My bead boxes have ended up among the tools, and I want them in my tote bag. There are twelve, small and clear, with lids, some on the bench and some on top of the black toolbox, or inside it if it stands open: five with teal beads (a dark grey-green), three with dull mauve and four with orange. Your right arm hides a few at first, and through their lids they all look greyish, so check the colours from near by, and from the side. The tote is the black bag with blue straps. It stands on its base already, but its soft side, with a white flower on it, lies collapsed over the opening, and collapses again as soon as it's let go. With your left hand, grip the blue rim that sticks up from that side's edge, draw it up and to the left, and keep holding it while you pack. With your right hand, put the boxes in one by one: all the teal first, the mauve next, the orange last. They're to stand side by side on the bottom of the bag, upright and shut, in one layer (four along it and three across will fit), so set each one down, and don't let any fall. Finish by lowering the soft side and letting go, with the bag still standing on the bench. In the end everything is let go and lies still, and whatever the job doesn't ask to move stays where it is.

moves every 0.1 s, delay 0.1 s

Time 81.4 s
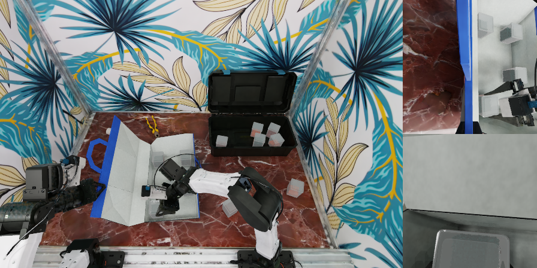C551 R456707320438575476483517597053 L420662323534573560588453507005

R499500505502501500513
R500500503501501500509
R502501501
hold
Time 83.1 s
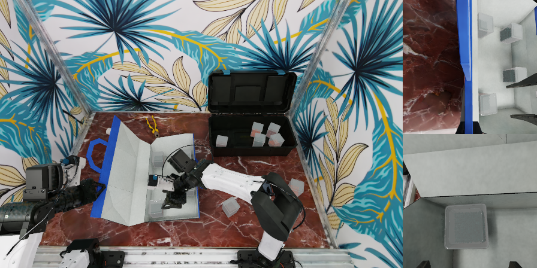C551 R464695324436575484493515599065 L420662323534573560588453507005

R501500498
hold
R499498499
R499498500
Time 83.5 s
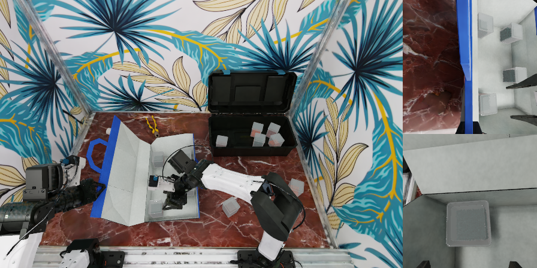C551 R464696324437576484493516599065 L420662323534573560588453507005

R499498500
R499498500
R499498500
R499498500
R499498500
R499498500
R499498500
R499498500
R499498500
R499498500
R499498500
R499498500
R499498500
R512491502501505499500
R526484505500509498500
R538479507500514497500
R533485509500512497500
R537484511499517494500
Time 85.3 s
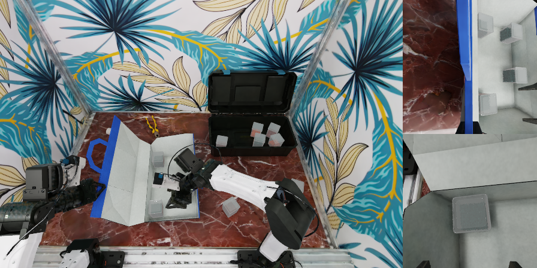C551 R470689324434575489499514599065 L420662323534573560588453507005

R541482510497521491500
R545482517496526489511
R546483524497528489511
R543492531497528489506
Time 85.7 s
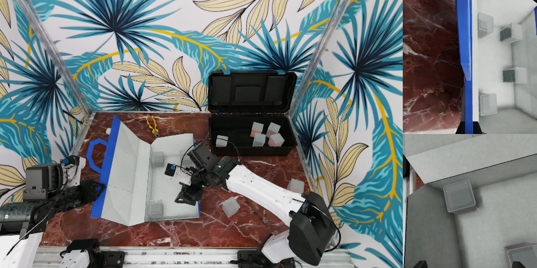C551 R480681327436576500517514597073 L420662323534573560588453507005

R542497535497528489500
R534499530498522491500
R533498530499521492500
R534498532500521493500
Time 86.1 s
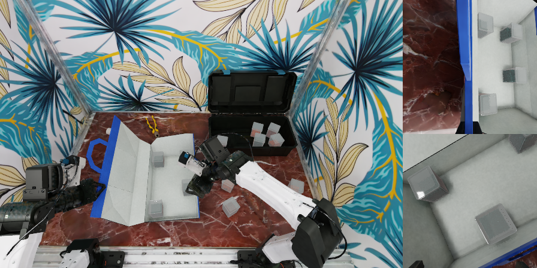C551 R491680335444582512541515590076 L420662323534573560588453507005

R532497531501519494500
R534498533501520494500
R535499534501520493500
R534499533501519494500
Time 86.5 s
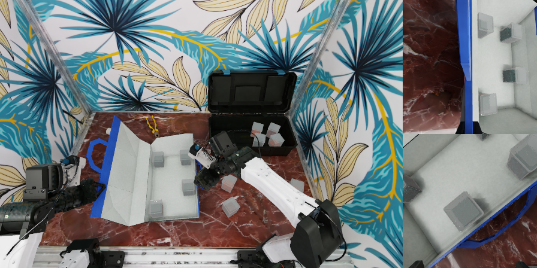C551 R500680343451584521558514580076 L420662323534573560588453507005

R535501535500519493500
R536505535499519493500
R535507535499519492500
R536509535499520492500
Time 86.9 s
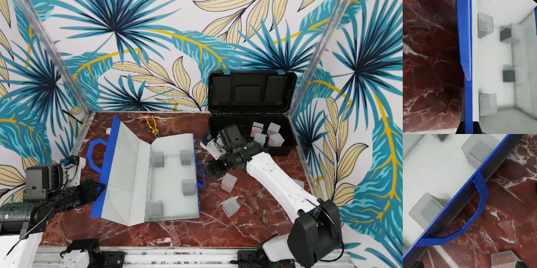C551 R510680352458586530572511569076 L420662323534573560588453507005

R537508536499520492500
R536507536499519493500
R537506538499520493500
R538507537499520493500
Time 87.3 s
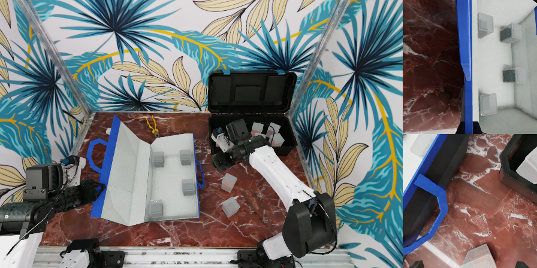C551 R520682361469588535583508555076 L420662323534573560588453507005

R537507536500520493500
R539508536500520492500
R539508537500521492500
R538506538501520493500
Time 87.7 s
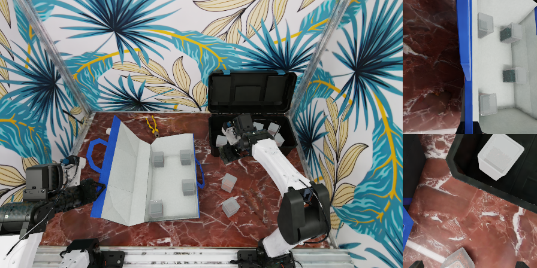C551 R529684370479590538592505539076 L420662323534573560588453507005

R540507538501521493500
R541508538501521493500
R540508537501520493500
R541509537501521492500
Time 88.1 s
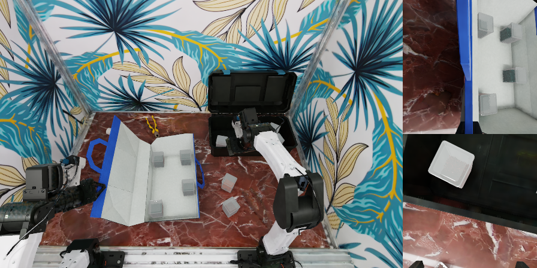C551 R539686379490591540598501522076 L420662323534573560588453507005

R542510536500521492500
R542510535500521492500
R544512534500521492500
R545513532500521492500
